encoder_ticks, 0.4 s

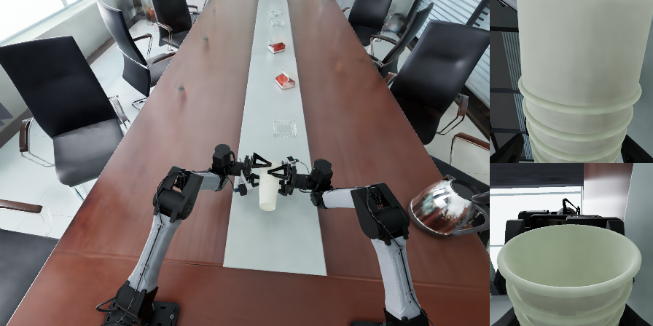R joints 22 140 83 54 -67 89, 452 -3 108, 3 100 -1, -3 -1 -100, 70. L joints -20 147 97 51 75 87, 476 10 110, -8 -100 0, -4 0 -100, 95. Camera -94 65 810, 66 4 -75, 8 -100 2
2293,3639,2995,2666,1290,3064,70,1826,3719,3153,2624,2904,3036,95

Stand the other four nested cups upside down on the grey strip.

2293,3639,2995,2666,1290,3064,68,1821,3723,3154,2626,2893,3037,95
